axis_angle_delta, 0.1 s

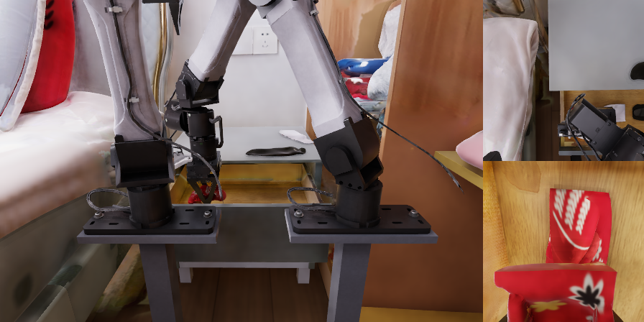R 211 105 279, -3 -2 -100, 100 3 -3, 55. L 270 201 638, 47 -1 -88, -3 -100 0, 92. Camera -409 -1 594, 93 4 -35, 3 -100 -3

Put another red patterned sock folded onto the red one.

right position: 1.0 2.2 -1.9; rotation: 0.43 -0.50 -0.75 2.6; gripper: 5.1
left position: 0.0 0.0 0.0; gripper: 9.2
